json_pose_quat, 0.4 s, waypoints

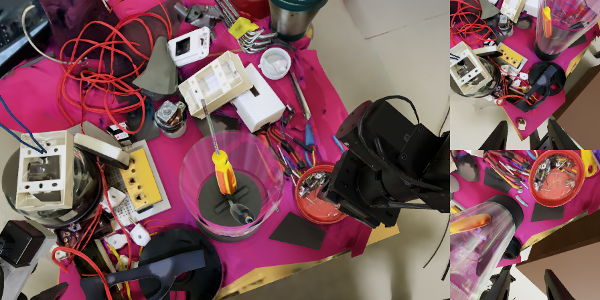R 237 -143 224, 9 31 -95, -64 -71 -29, 39. L 200 255 335, 39 -40 -83, -71 -71 1, 44. Camera 142 48 863, 31 -7 -95, -21 -98 0
{"right": {"position": [0.237, -0.143, 0.224], "rotation": [0.162, -0.925, 0.343, 0.009], "gripper": 0.039}, "left": {"position": [0.200, 0.255, 0.335], "rotation": [0.117, 0.883, -0.366, 0.269], "gripper": 0.044}}

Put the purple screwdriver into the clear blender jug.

{"right": {"position": [0.241, -0.227, 0.140], "rotation": [0.136, -0.945, 0.168, -0.245]}, "left": {"gripper": 0.045}}
